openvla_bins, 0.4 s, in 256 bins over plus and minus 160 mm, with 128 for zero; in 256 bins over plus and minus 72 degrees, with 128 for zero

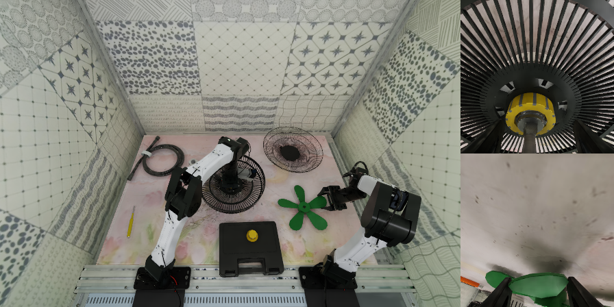R 422 221 916, -41 41 82, 11 91 -40, 56. L -4 135 912, -3 65 76, 4 76 -65, 74. Camera 875, 1 -63 -78

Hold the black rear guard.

131 123 121 128 128 127 192 128 130 130 128 128 128 208
